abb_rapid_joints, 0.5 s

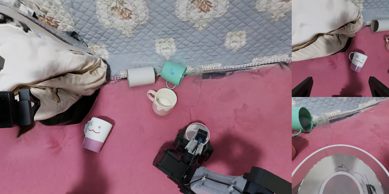R joints 53 94 19 2 67 70, 244 -182 54, 80 -46 -37, -49 -87 3, 81. L joints 13 79 102 -86 7 11, 278 292 355, 48 -1 -88, 0 -100 1, 92. Camera 109 12 744, 40 -3 -92, -6 -100 0
T_ROB_R: MoveAbsJ [53.4,93.9,19.2,1.5,67.0,70.3], vmax, fine, tool0;
T_ROB_R: g_MoveTo 81.1;
T_ROB_L: MoveAbsJ [12.7,78.6,101.8,-85.6,6.6,11.0], vmax, fine, tool0;
T_ROB_L: g_MoveTo 92.2;

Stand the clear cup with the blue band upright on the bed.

T_ROB_R: MoveAbsJ [53.4,93.9,19.0,2.1,66.6,69.4], vmax, fine, tool0;
T_ROB_R: g_MoveTo 92.2;
